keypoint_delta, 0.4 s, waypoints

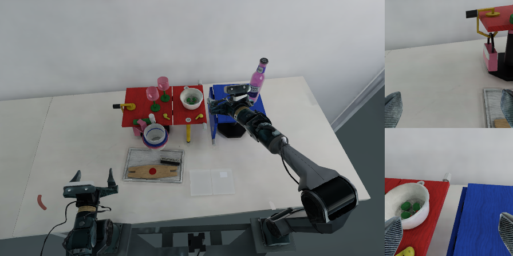R 121 639 544, -34 43 84, 94 12 32, 99. L -328 742 289, -14 23 96, 99 11 12, 100. Camera 916, 1 84 54, 100 -1 0

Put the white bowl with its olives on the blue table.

R389531522507532492516504499 L500500500
